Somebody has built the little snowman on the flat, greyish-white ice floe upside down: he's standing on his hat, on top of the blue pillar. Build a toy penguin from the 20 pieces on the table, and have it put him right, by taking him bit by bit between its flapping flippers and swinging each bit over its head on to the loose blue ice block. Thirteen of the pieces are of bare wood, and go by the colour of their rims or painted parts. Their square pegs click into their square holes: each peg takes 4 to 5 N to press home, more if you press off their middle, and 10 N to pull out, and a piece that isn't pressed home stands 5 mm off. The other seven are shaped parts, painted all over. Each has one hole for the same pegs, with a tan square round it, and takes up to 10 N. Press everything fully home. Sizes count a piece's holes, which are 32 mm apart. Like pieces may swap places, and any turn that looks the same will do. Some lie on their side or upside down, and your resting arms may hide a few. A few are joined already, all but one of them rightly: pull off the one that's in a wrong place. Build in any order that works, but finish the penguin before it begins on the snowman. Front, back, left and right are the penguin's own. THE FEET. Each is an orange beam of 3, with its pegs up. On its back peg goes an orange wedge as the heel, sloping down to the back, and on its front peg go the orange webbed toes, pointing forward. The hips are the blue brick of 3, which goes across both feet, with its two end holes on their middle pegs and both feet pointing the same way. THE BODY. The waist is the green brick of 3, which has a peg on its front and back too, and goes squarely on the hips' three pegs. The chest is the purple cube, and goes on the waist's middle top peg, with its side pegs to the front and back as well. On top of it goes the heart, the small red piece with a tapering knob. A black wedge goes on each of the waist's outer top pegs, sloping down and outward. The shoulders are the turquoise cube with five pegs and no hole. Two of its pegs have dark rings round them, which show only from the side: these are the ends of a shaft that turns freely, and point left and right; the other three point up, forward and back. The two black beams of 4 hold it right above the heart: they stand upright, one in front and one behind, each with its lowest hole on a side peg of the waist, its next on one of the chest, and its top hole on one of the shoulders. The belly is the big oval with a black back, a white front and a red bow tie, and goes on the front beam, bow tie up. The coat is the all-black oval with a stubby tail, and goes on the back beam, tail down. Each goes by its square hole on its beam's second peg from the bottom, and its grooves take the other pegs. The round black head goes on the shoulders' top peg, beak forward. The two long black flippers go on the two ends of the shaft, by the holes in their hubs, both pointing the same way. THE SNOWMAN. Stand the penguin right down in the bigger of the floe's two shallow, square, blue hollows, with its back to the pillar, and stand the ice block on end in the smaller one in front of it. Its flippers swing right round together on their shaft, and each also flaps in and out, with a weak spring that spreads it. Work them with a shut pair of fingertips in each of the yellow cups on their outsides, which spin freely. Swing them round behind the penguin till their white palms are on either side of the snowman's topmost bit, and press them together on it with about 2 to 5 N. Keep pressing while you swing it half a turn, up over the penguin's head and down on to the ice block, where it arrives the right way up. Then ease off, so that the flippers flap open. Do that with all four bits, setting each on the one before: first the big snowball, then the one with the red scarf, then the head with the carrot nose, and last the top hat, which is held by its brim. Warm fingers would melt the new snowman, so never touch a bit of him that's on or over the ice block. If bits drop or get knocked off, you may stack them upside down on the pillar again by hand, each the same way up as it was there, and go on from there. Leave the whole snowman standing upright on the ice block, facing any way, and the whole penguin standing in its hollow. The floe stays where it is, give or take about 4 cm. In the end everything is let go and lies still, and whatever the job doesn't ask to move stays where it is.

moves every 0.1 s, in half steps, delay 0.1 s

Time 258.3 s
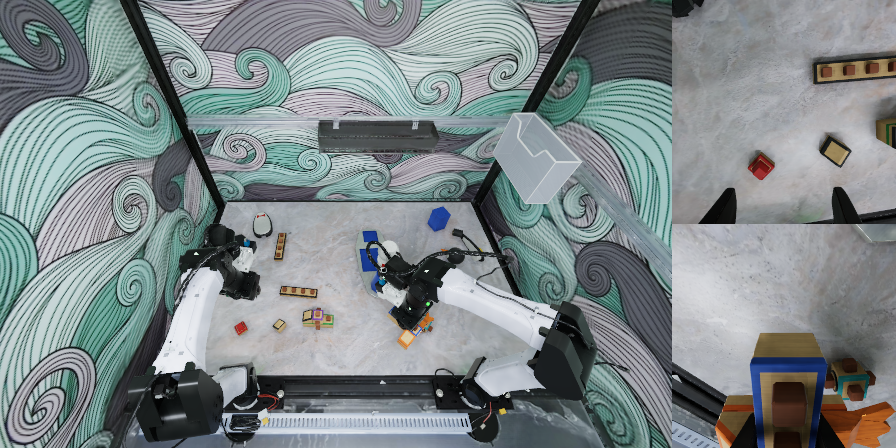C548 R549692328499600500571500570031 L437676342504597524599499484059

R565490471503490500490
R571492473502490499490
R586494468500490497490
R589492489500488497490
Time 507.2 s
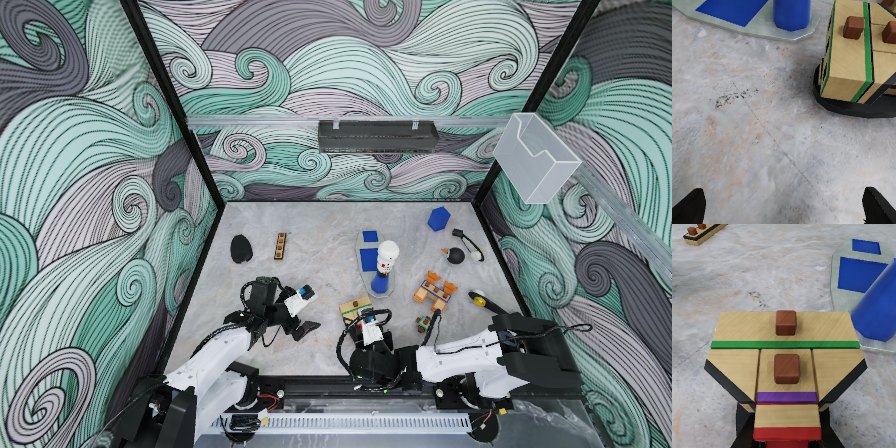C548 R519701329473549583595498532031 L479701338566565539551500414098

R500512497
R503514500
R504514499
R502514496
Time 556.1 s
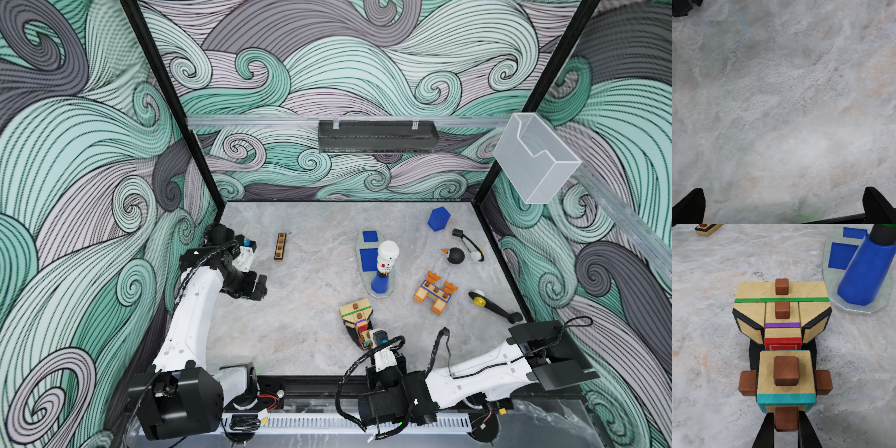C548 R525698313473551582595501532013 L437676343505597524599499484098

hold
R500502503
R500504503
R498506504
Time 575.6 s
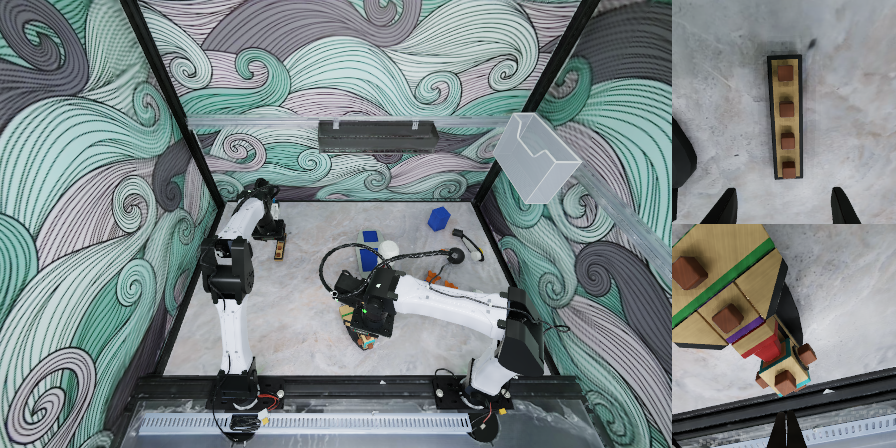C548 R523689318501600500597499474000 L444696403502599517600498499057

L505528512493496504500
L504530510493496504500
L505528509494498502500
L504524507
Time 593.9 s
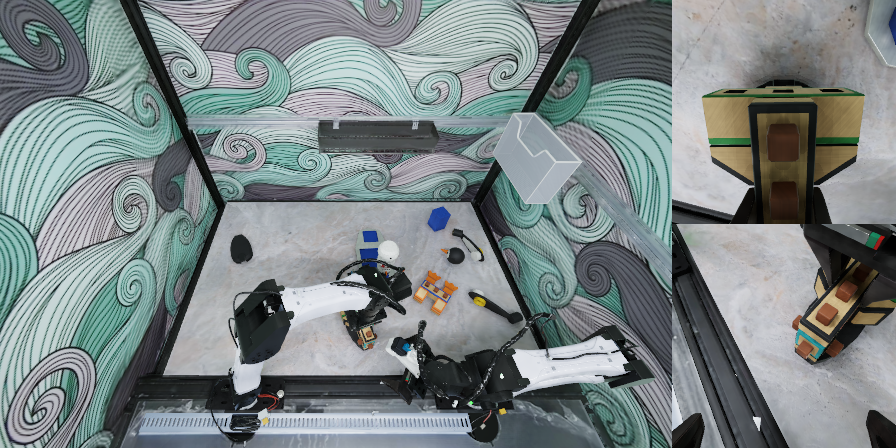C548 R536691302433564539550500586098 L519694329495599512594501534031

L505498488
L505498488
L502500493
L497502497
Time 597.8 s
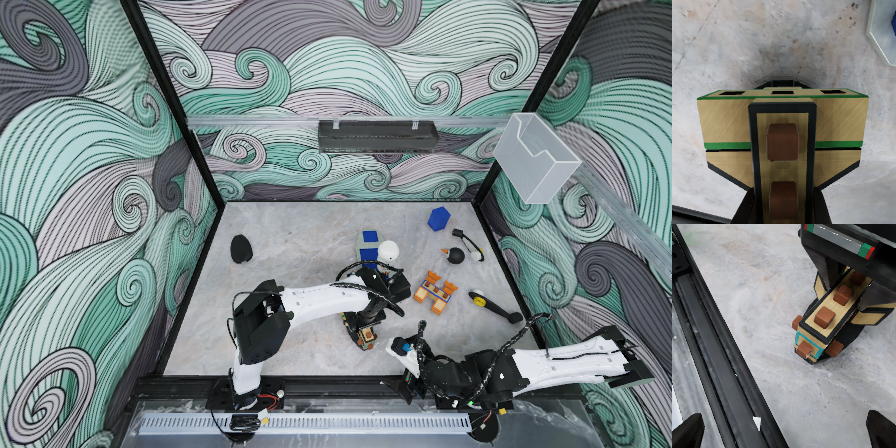C548 R536691302433564539550500586098 L519696329495599513594500534031

L474574473481498533490
L468574469475498532490
L470572468471500522490
L470572465469500513490
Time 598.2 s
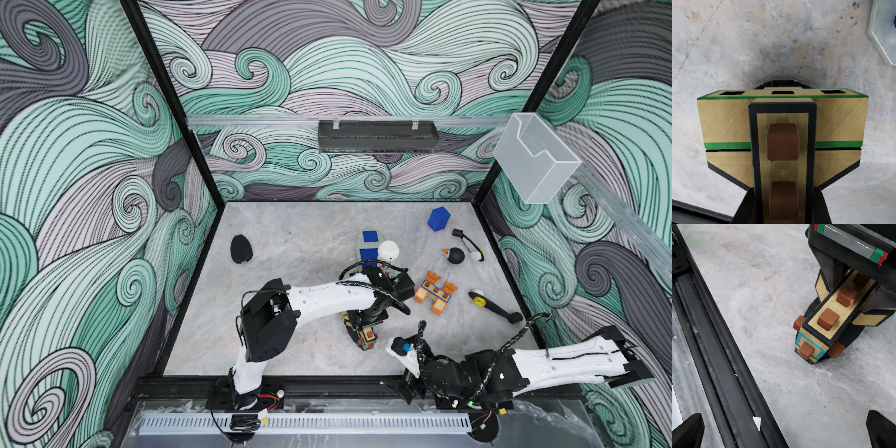C548 R536691302433564539550500586098 L519696329491599511594505534031

L473576465476500512490
L473582465482500516490
L475572471485500513490
L478564474488500513490
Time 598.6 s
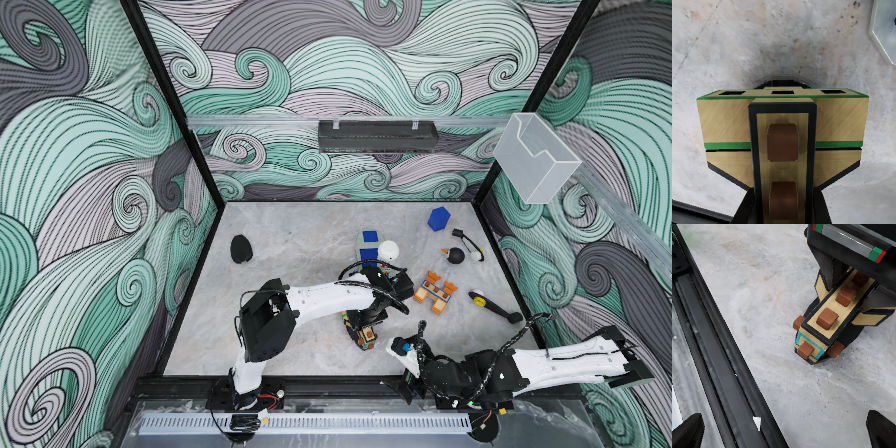C548 R536691302433564539550500586098 L519696329492599511594504534031

L483548483491498511490
L487532491495498507490
L492516497500498503490
L493504501503498500490
L494494502
L496484501504498499490
L496488501
L496492501
L496492501
L496492501
L496492501
L496492501
L496492501
L496492501
L496492501
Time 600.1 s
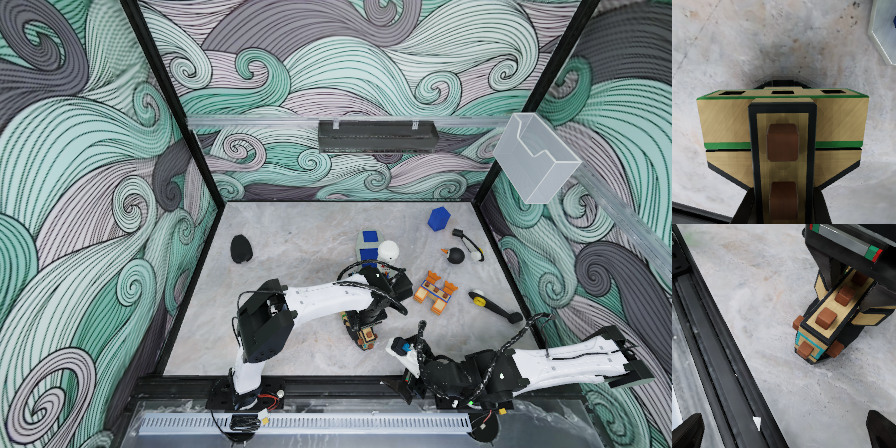C548 R536691302433564539550500586098 L519696329493599511594502534031

L496492501
L496492501
L497492500
L498492501
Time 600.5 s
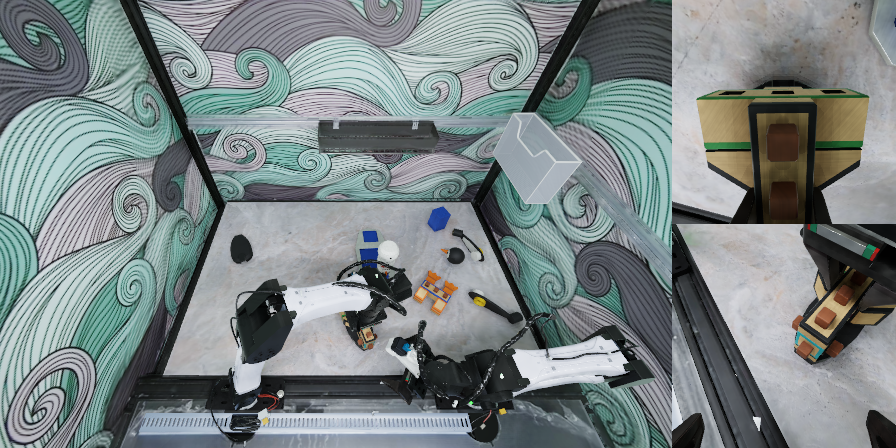C548 R536691302433564539550500586098 L519696329494599512594502535031

L498492501
L498492501
L498492501
L498500501
L498506501
L498506501
L500504503
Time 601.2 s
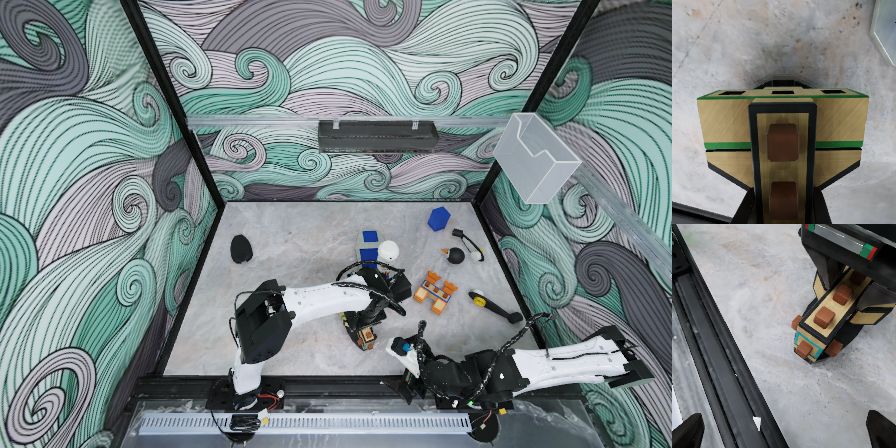C548 R536691302433564539550500586098 L518696329494599512594501535031

L500504503501502502518
L500504503501502502518
L500504503501502502516
hold
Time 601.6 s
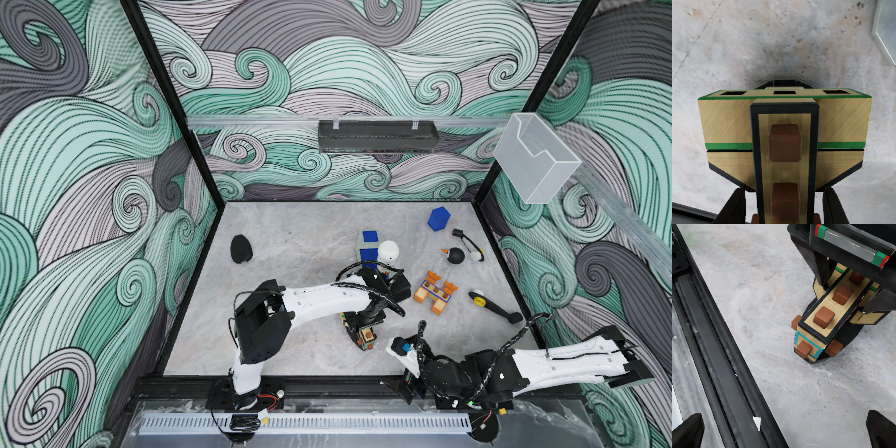C548 R536691302433564539550500586098 L518696329494599512594502535047

L503500503
L503500503
L503490500
L504478499
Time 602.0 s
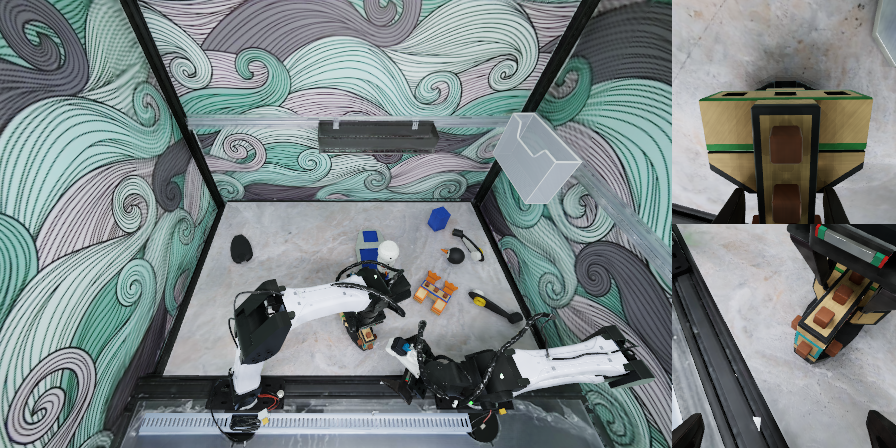C548 R536691302433564539550500586098 L518696329493599512594502535047

L506458498
L509438498
L498436504
L482442510
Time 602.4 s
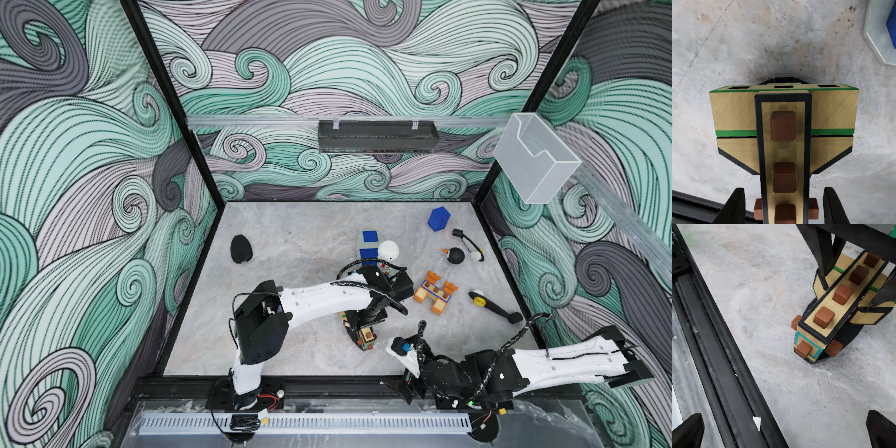C548 R536691302433564539550500586098 L519691329494599512594502534047

L454456524498498501506
L438464541497498500506
L433472548
L429484546496502501506
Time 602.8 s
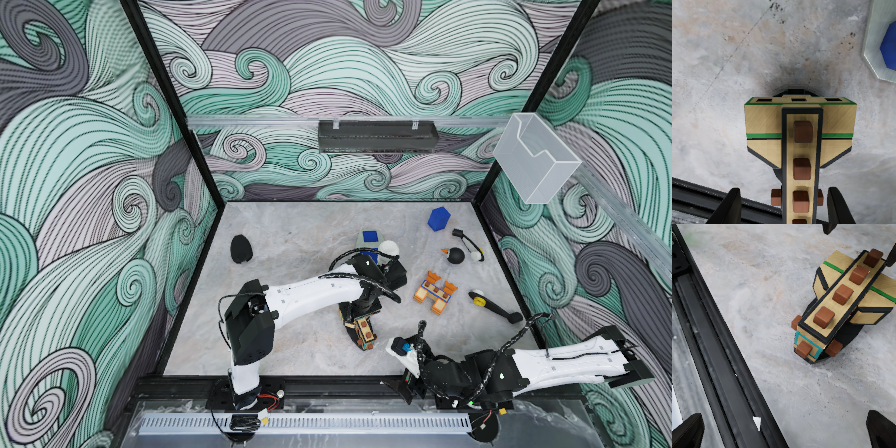C548 R536691302433564539550500586098 L512684332494599512593501537052

L433490542494506500506
L430494545494506500500
L451494532496506498500
L454496532496508495506
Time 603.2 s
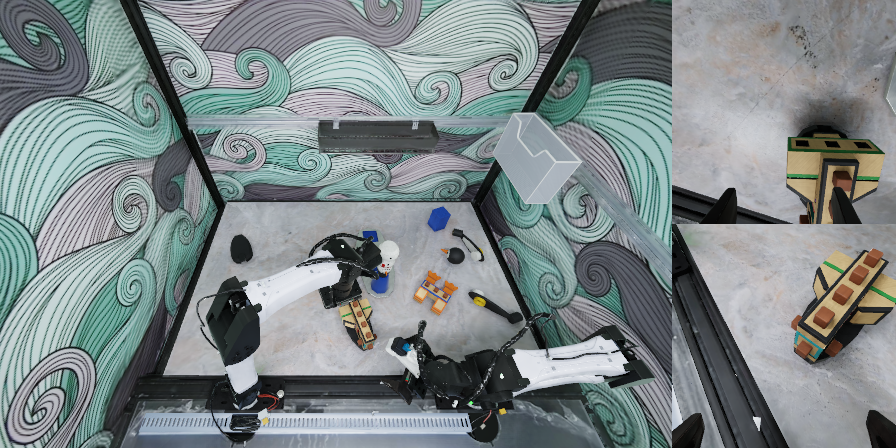C548 R536691302433564539550500586098 L501683340492599511592503539058

L449500536496508495506
L439502545496506495500
L456500541498506494500
L462502541501508492505
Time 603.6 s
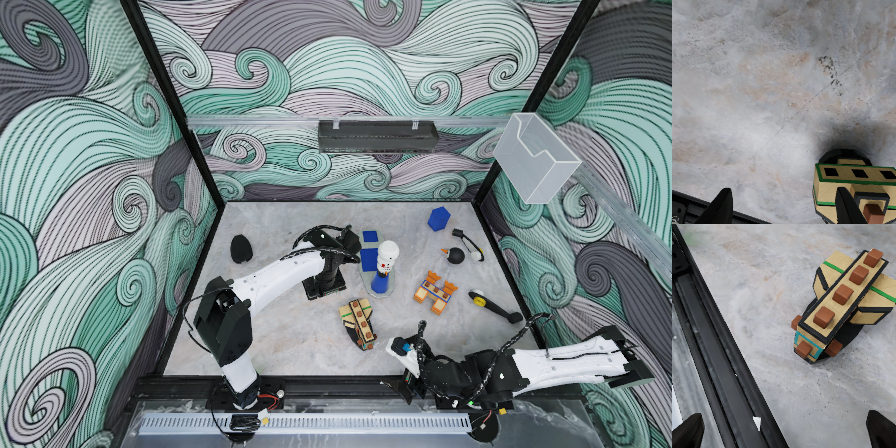C548 R536691302433564539550500586098 L490682345491599509592505539063

L459506544501508492505
L445506553501506492500
L463502546502506490500
L463504546502508490506
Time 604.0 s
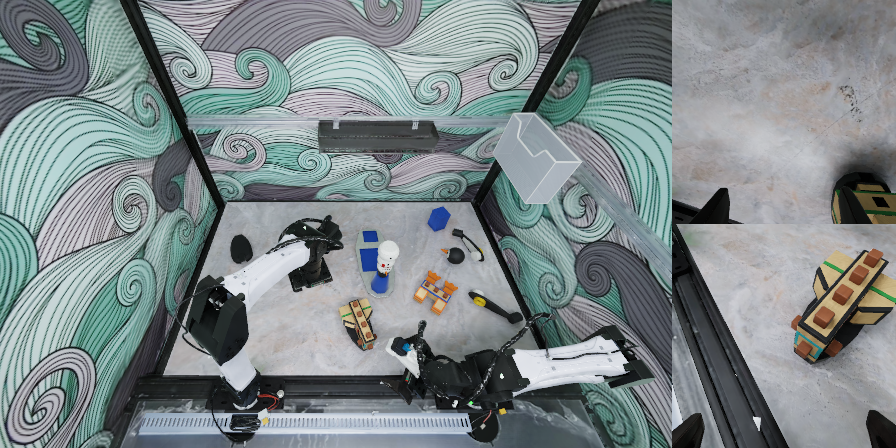C548 R536691302433564539550500586098 L479683352491599507592506540067

L460506548502510490506
L445506556502508490500
L460506548503506492500
L462508548503508492506
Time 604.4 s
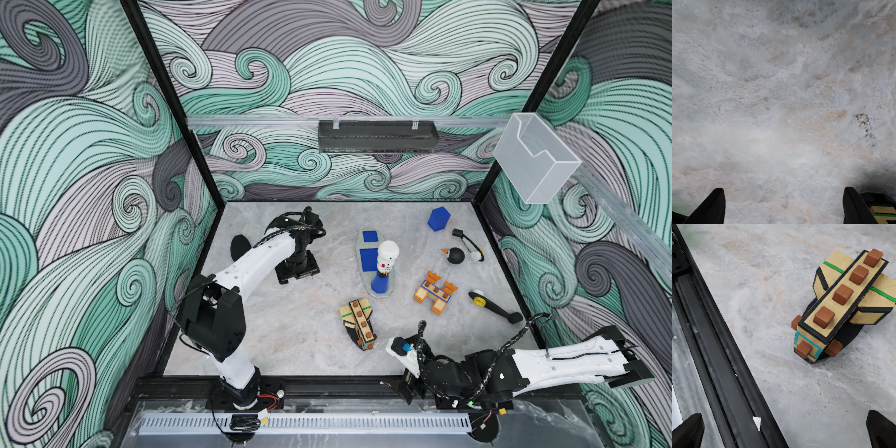C548 R536691302433564539550500586098 L470684358492599507591504540073

L458512552503508492506
L446514560502508493500
L459514554502506493500
L463512558503508495505
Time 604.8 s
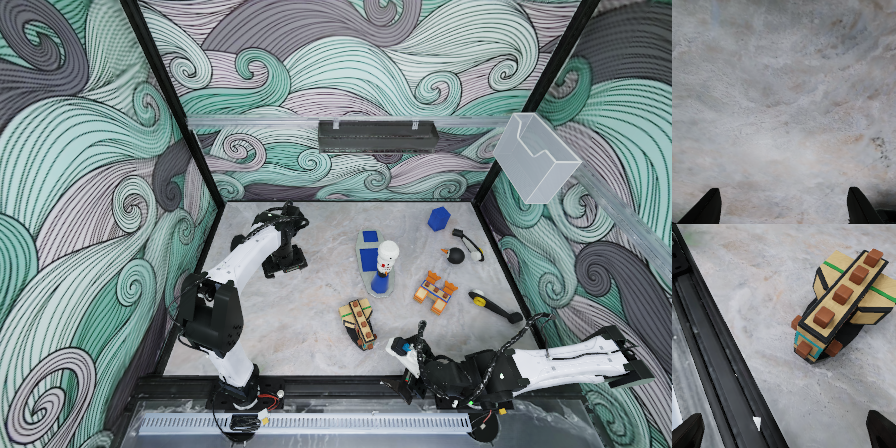C548 R536691302433564539550500586098 L460685363493600506591504540078

L458508565506508492505
L446508576509506492500
L457508564508506493500
L459508562508508493506
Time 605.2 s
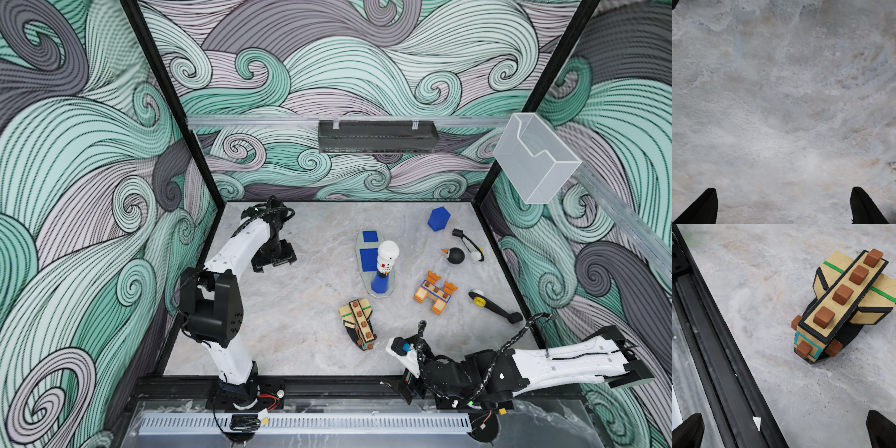C548 R536691302433564539550500586098 L451686369493600506591504540082

L454508566508508493506
L442510577508506493500
L453510565508504493500
L456514562508506493506
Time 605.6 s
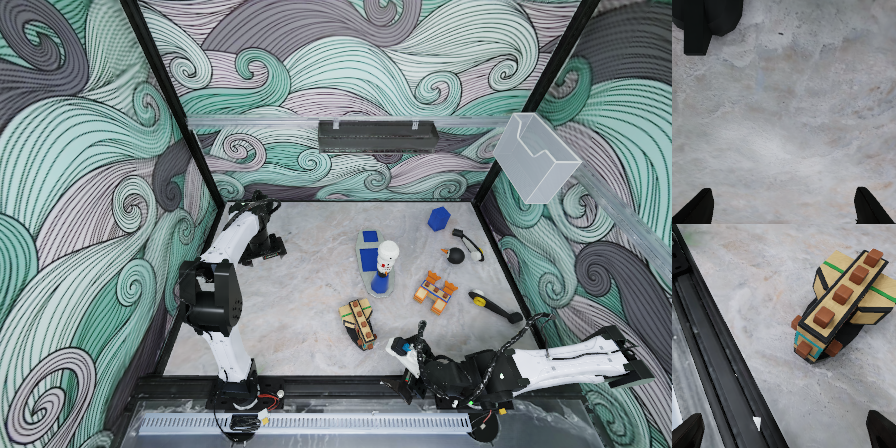C548 R536691302433564539550500586098 L443687375494600506592503540087

L451514563508508493506
L438516575509506495500
L449516563507504496500
L450520562507506496505
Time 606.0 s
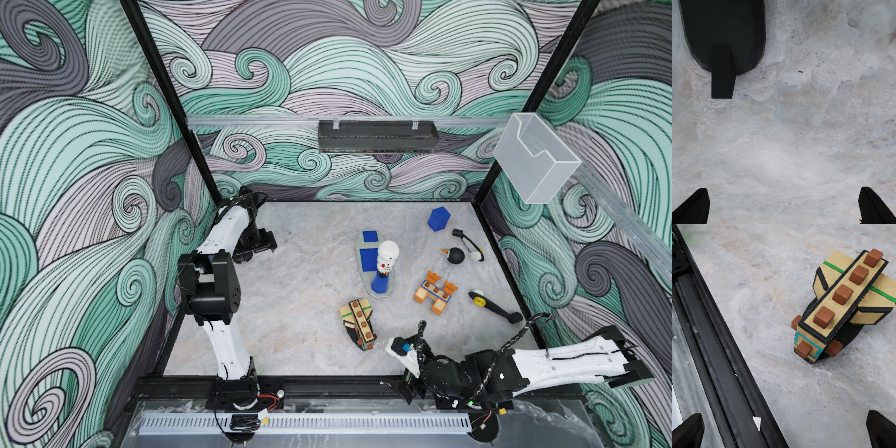C548 R536691302433564539550500586098 L432689382494600507592503540093

L449522563507506496505
L438526572509506495500
L446526557507504496500
L446528557507504496500
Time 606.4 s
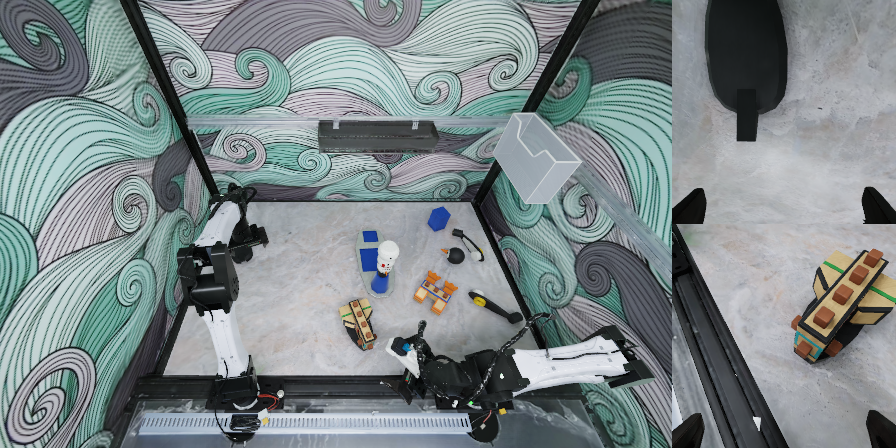C548 R536691302433564539550500586098 L423692389494600507592503540097

L450526559507506496500
L449526563510506496500
L454528551507504496500
L466532540506504495500
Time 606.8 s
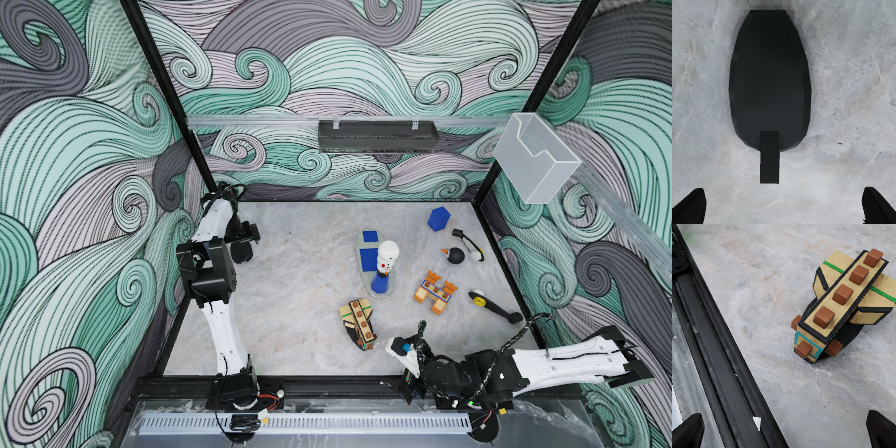C548 R536691302433564539550500586098 L415695395493599508592503539097

L477532541507504496500
L483532538507504496500
L483530536507502496500
L482526537510502496500
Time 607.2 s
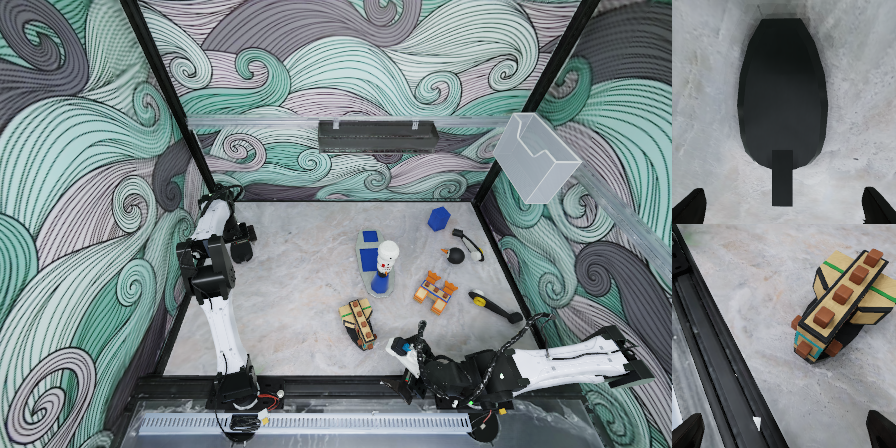C548 R536691302433564539550500586098 L412699396494600507592503539097

L485524534510502496500
L488526535510502496500
L491530532507502496500
L492534528506502495500
